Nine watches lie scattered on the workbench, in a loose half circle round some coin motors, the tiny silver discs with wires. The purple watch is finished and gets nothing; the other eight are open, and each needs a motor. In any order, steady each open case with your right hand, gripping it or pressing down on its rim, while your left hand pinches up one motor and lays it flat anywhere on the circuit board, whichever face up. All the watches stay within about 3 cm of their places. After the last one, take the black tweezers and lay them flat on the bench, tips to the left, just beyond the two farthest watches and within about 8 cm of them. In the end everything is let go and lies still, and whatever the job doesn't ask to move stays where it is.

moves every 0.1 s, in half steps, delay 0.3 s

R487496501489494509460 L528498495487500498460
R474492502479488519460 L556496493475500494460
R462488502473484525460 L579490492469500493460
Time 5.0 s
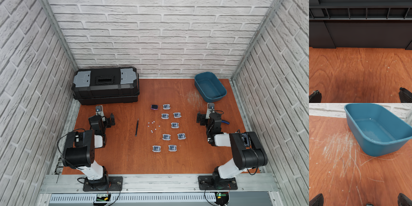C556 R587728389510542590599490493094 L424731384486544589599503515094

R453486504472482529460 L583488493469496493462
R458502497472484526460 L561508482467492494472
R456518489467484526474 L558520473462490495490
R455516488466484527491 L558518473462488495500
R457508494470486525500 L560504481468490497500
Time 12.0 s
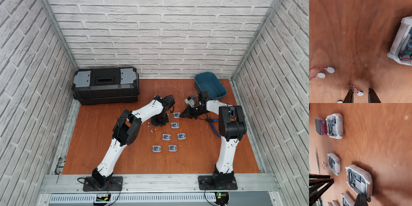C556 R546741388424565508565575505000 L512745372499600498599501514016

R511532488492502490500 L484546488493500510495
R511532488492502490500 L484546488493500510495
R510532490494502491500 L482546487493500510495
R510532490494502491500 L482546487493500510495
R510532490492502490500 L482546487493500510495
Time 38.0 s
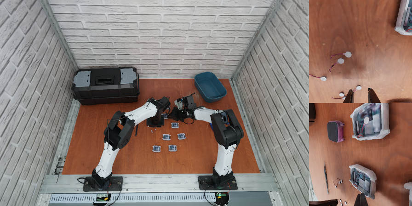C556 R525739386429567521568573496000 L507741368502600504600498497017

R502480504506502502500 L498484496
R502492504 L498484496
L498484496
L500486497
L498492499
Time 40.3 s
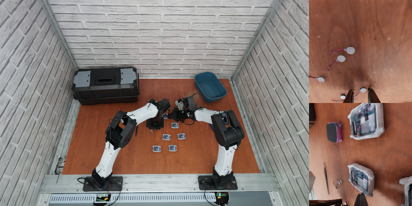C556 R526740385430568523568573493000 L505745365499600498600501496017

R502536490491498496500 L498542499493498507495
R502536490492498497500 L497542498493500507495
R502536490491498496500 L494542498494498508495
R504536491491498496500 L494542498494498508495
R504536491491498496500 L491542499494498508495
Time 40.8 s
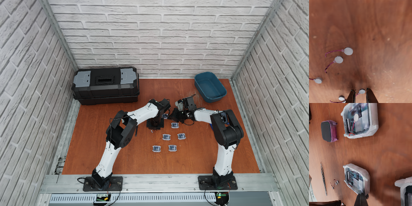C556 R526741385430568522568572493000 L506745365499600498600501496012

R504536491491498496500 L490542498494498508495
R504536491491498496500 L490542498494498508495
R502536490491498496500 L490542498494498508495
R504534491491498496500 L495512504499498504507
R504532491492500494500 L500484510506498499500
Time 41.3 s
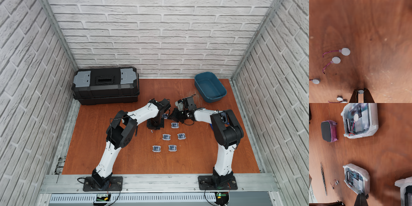C556 R526741385430568522568573493000 L506745365500600498600500496006

R504534491493500493500 L502474514510498497500
R504534491493500493500 L504446515512498494500
R504534491493500493500 L506420516513498492500
R504532491493500493500 L516422533512500486500
R504534491493500493500 L528434551509500480500
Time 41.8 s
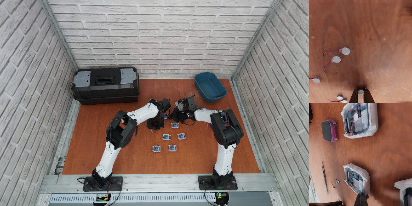C556 R526741385429567521567574492000 L506743366501600499600499496006

R504534491493500493500 L541460570507502476500
R504534491493500493500 L544484577504502476500
R502532490493500493500 L538508568500502483500
R504534491493500493500 L535534559496502488500
R504534491493500493500 L533540550495502487500
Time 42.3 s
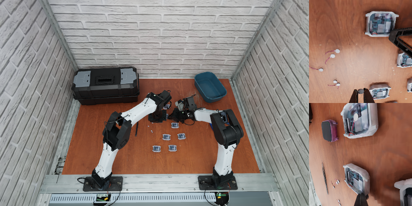C556 R526741385429567521567574492000 L513727374515599508599486494006

R504534491493500493500 L530536551498502486500
R504532491493500493500 L527530548499502487500
R504534491493500493500 L522524542500500490500
R502534490493500493500 L521528537501500491500
R504532491493500493500 L515532530501500491500
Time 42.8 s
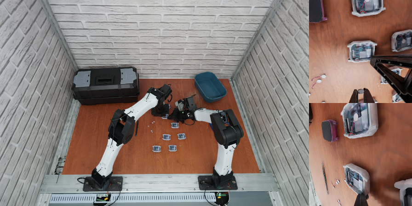C556 R526741385429567521567574492000 L518730383522597506597478493006

R504532491493500493500 L512538528500500493500
R504534491493500493500 L513540531501500491500
R504534491493500493500 L511544530500500493500
R504534491493500493500 L511544530500500493500
R504532491493500493500 L509544526499500494500
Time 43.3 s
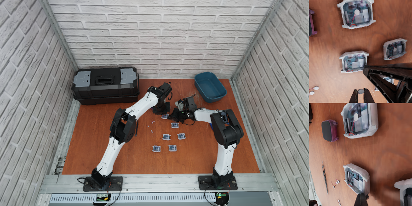C556 R526741385429567521567574492000 L521731386527596507596474492006

R504534491493500493500 L506540523
R504534491493500493500 L505534521
R504534491493500493500 L503530520
R504532491493500493500 L503528520
R504534491493500493500 L503528520
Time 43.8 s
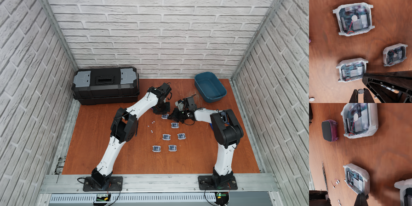C556 R526741385428567521567574492000 L522734387529595507595471492006

R504534491493500493500 L503528520
R504534491493500493500 L503528520
R504534491493500493500 L503528520
R504532491493500493500 L503526520
R504534491493500493500 L501522516
R504534491493500493500 L502514514
R504534491493500493500 L504510515
R504534491493500493500 L502510514
R502534490493500493500 L502510514
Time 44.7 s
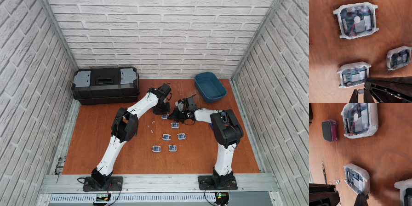C556 R526741385428567521567574492000 L522736388529595506595471492006

R504532491493500493500 L504510512
R504534491493500493500 L504510512
R504532491493500493500 L502510514
R504532491493500493500 L502510514
R504534491493500493500 L502510514
R504534491493500493500 L504510512
R504532491494500491500 L504510512
R504534491494500491500 L504510512
R504534491494500491500 L502510514
R504532491494500491500 L502510514
R504534491493500493500 L502510511
R504534491493500493500 L502508511
R504532491494500491500 L503508510
R504534491494500491500 L501508508
R504534491494500491500 L499510512
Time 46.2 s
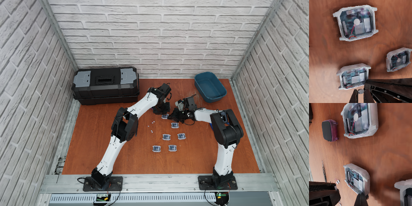C556 R526741385428566521567574492000 L522736389530595507595471492006

R504534491494500491500 L497510515
R504532491494500491500 L497510515
R504532491494500491500 L498510513
R504534491494500491500 L500508510
R504534491493500493500 L501508508
R504532491493500493500 L503508507
R504532491494500491500 L503510507
R504534491494500491500 L503510507
R504534491494500491500 L503510507
R504532491494500491500 L503510507
R504534491493500493500 L503510507
R504534491494500491500 L501508506
R504532491493500493500 L499504504
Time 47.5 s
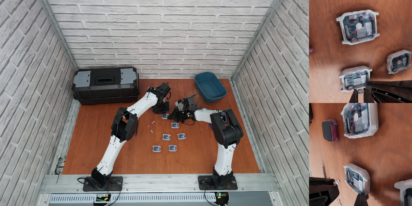C556 R526741385428566521567574492000 L522736390530595507595470492006

R504534491493500493500 L499500504
R504534491494500491500 L502498504
R504532491494500491500 L502498504
R504532491494500491500 L500498503
R504534491494500491500
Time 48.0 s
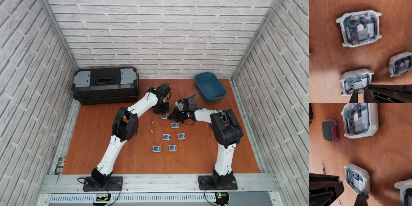C556 R526741385428566521567574493000 L522737390530595507595470492006

R504534491493500493500
R504534491493500493500
R504534491494500491500 L500510500500502500500
R504532491494500491500 L498520496496502502500
R505534489494500491500 L497528493495502504500
R504534491494500491500 L496536492494500505500
R504534491493500493500 L496530492494500505500
R505534489494500491500 L495524494495500504500
R504534491494500491500 L496522492
R504532491494500491500 L495522494495500504500
R504534491494500491500 L496524492495500504500
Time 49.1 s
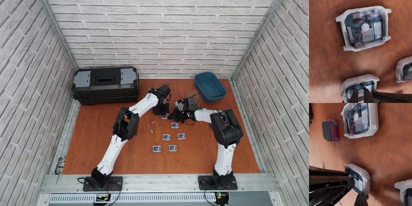C556 R526741385428566521567574493000 L522742390529596504596472492006

R504534491494500491500 L494530491494500505500
R504534491493500493500 L494528491494500505500
R505534489493500493500 L494528491494500505500
R504532491494500491500 L494528491494500505514
R504532491494500491500 L494528491494500505505
R504534491493500493500 L492528490494500505500
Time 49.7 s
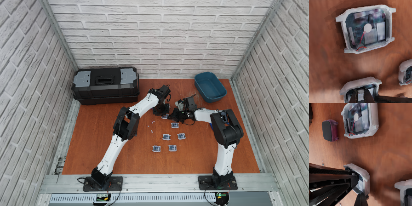C556 R526741385428566521566574493000 L522743390529596504596472492006

R504534491494500491500 L487530491494500508500
R505534489493500493500 L490530490495500507500
R504534491493500493500 L490530490495500507500
R505534489493500493500 L490530490495500507500
R500502497502500494500 L492502494499500504500
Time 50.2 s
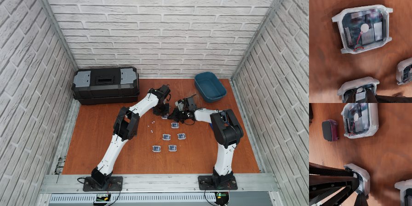C556 R526741385428566521566574493000 L522743390530595503595470492011

R497470505510500497500 L496476499504500501500
R495434507511502498500 L497434500508500499500
R496396509514502500500 L499392502510500497500
R508390496514498500500 L476380486508496506506
R518398485513494502500 L455376473508492513506
R518434481509492501500 L451406465504492515500
R526468467503492500500 L436442455500490517500
R535488456502490501500 L426474445496490519500
R541492446502490501500 L414490437494488523500
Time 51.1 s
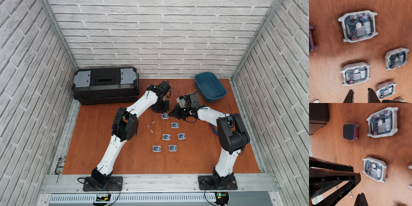C556 R527728384429566525568574498000 L519730389527596506596473493017

R527484458505490503500 L436478462501490516500
R521484463507488505500 L442478474508488513500
R520490465507488505500 L446486476509490511500
R522498462505488506500 L442494471506488512500
R521496466505490506500 L447494478508490510500
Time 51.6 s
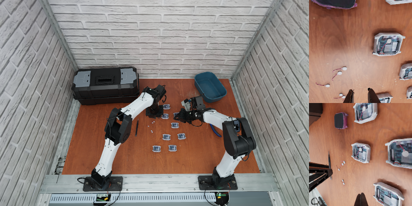C556 R535731378430568523569572498000 L507732379515599501599485497017

R512488476507490507500 L462484491510490507500
R502484484508490506500 L473484496510492507500
R498486489508492506500 L483486500511492505500
R498488489508492506500 L482490497508492506500
R499488492507494507500 L483490496507494505500
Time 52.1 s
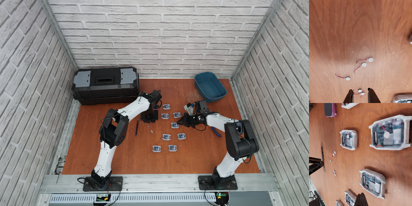C556 R540735372430568520570572500000 L499737373508600500600492501017

R499488494507494507500 L485486497507494505500
R498488496507494507500 L485488497507494505500
R498490496507494507500 L485490494505494506500
R496492495507494507500 L485490494505494506500
R496490495505494506500 L489486495507494505500
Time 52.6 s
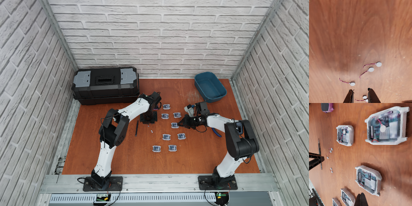C556 R541736371429568519570572501000 L497740373505600501600495502017

R495488497505496506500 L491482496505496503500
R494486498504496505500 L491478496505496503500
R494486498504496505500 L492476497506496502500
R494486498504496505500 L492476497506496502500
R494486498504496505500 L492476497506496502500
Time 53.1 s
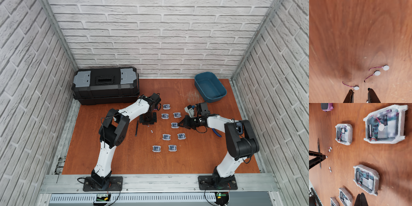C556 R541737370429568520569572503000 L496742372504600501600496504017

R494486498504496505500 L492476497505496503500
R494486498504496505500 L493476495
R494486498504496505500 L493476495
R494486498504496505500 L492476497
R496488499504498505500 L492476497
R497490500 L492476497
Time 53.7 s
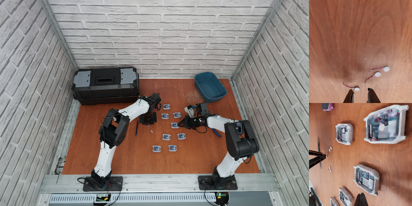C556 R541737370429567519569572503000 L496742373503600502600497504017

R497490500 L492476497
R500490500 L492476497
R500492500 L492476497
R500492500 L493476495
R500492500 L495476497
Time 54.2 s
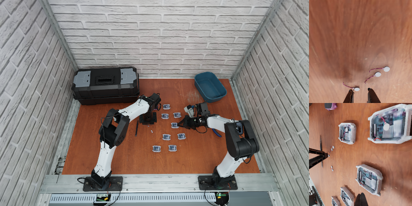C556 R540736370427566519568573505000 L496742373503600502600497504017

R500492500 L494476498
R500492500 L494476498
R500492500 L495476497
R500492500 L495476497
R500492500 L495476497
R502492501 L495476497
R500496500 L495476497
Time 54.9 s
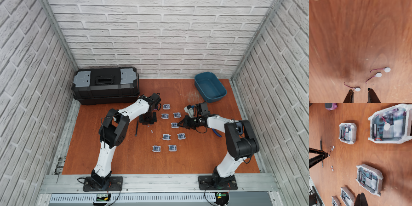C556 R540736370427566519568573505000 L496742373503600502600497505017

L495476497
L495480497
L496490495
L497500493
L497506493
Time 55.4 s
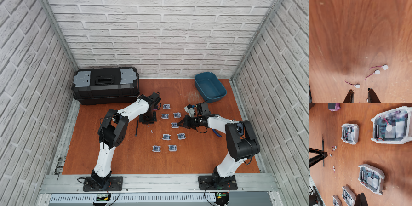C556 R540735370427565520567574506000 L495739373503600505600496506017

L497506493
L497506493
R503514500494500498500 L499518492493502503500
R504526498491500499500 L500528490492502504500
R503534495488500496500 L500536490491502506500
R505542493485500497500 L499544487488502506500
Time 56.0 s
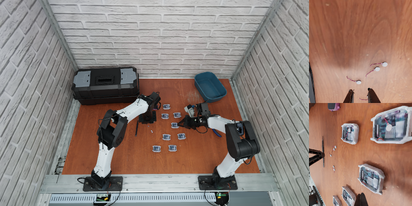C556 R540735370427565520567574506000 L495738373503600505600497506017

R505540493485500497500 L498550486487502508500
R503534495488500496500 L496552485487502508500
R503530495490500498500 L496550485487502508500
R503528495490500498500 L496548485487502508500
R505530493490500498500 L496550485487502508500
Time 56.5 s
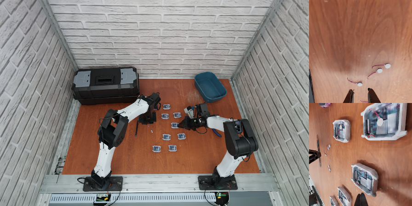C556 R541739369427567517568573502000 L495740373502600503600498506017

R505530493490500498500 L496552485487502508500
R506530492490500498500 L496550485487502508500
R507530490490500498500 L496548485487502508500
R506528492490500498500 L496542485488502506495
R506528492491500496500 L498540486488502506495
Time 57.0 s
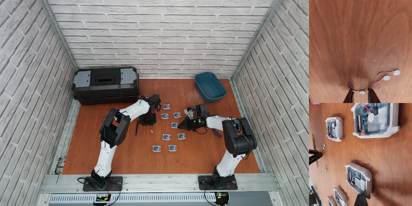C556 R541741369428568515568573500000 L494744372499600500600501506017

R506528492491500496500 L496540485488502506495
R506528492491500496500 L495540487488502506495
R506528492491500496500 L495540487488502506495
R506528492491500496500 L495540487490502508495
R506528492492500494500 L495540487490502508495
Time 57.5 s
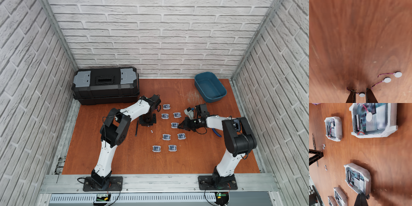C556 R541741369427567515568574499000 L494745372500600499600500506010

R506528492492500494500 L493540485490502508495
R507526493492500494500 L493540485490502508495
R509526494493500493500 L497512493496502502507
R507526493493500493500 L503482500504502498500
R507526493493500493500 L505474503505500496500
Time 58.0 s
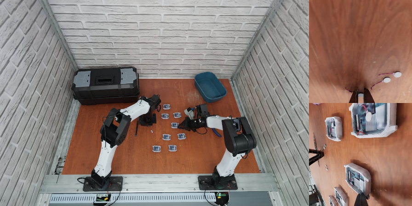C556 R541742369426566515566575499000 L494745372500600499600500506006

R507526493491500491500 L507446505509500494500
R507526493491500491500 L508426506509502494500
R507526493491500491500 L533430506505502489500
R509526494492500490500 L561440507504504483500
R509526494492500490500 L587464502499504480500
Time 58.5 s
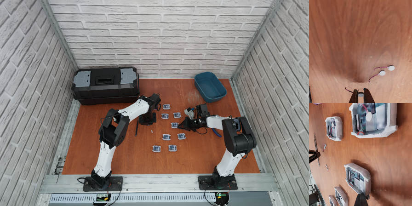C556 R541742369426565514566575499000 L495739372502600503600498506006

R509526494494502491500 L599484494495506479500
R509526494494502491500 L594500495493504483500
R509526494494502491500 L592522494489504485500
R509526494494502491500 L592532494488502486500
R509526494494502491500 L589532494490502486500
